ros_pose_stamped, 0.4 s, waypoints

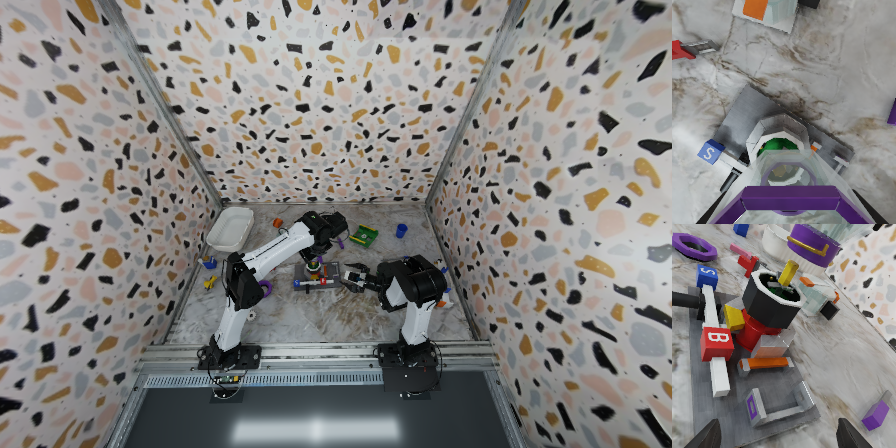R 285 -100 63, 45 86 -24, 84 -30 45, 70. L 322 28 177, 32 20 -92, 62 -79 4, 68. Camera -138 -48 898, 64 -2 -77, -1 -100 1
right_pose: {position: {x: 0.2849, y: -0.0997, z: 0.0628}, orientation: {x: -0.554, y: -0.560, z: -0.587, w: 0.184}}
right_gripper: {position: 0.0696}
left_pose: {position: {x: 0.3223, y: 0.0283, z: 0.1769}, orientation: {x: -0.925, y: -0.325, z: -0.190, w: 0.044}}
left_gripper: {position: 0.0680}

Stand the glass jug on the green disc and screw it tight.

right_pose: {position: {x: 0.2849, y: -0.0997, z: 0.0629}, orientation: {x: -0.554, y: -0.557, z: -0.591, w: 0.183}}
right_gripper: {position: 0.0706}
left_pose: {position: {x: 0.3179, y: 0.0311, z: 0.1589}, orientation: {x: -0.926, y: -0.321, z: -0.186, w: 0.065}}
left_gripper: {position: 0.0270}
